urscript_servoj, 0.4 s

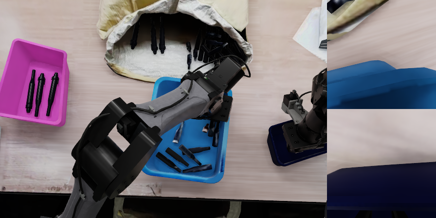R joints -8 111 75 -59 4 -28, 318 -280 26, -12 -4 -99, 35 -94 -1, 28. L joints -36 124 89 -36 5 -30, 382 -60 19, 21 -25 -95, -15 -96 22, 12. Camera 54 29 812, 37 6 -93, 16 -99 0
servoj([-0.1312, 1.9438, 1.3068, -1.0362, 0.0649, -0.4899]) # right
rq_move(178) # right
servoj([-0.6245, 2.1608, 1.5562, -0.6313, 0.0877, -0.5260]) # left
rq_move(222) # left

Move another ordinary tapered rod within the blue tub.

servoj([-0.1261, 1.8784, 1.4525, -1.2429, 0.0682, -0.4834]) # right
rq_move(176) # right
servoj([-0.6071, 2.0402, 1.5683, -0.7851, 0.0411, -0.5072]) # left
rq_move(255) # left
